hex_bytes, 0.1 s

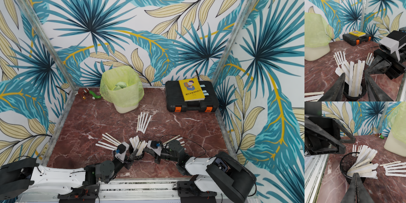R -30 772 267, -94 24 25, 26 -1 97, 0. L -92 724 261, 60 19 78, 80 -4 -60, 47. Camera 877, 1 79 62, 100 -1 0

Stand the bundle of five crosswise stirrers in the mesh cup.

85C8047ED800800800FFF8027E778582A7FB809793
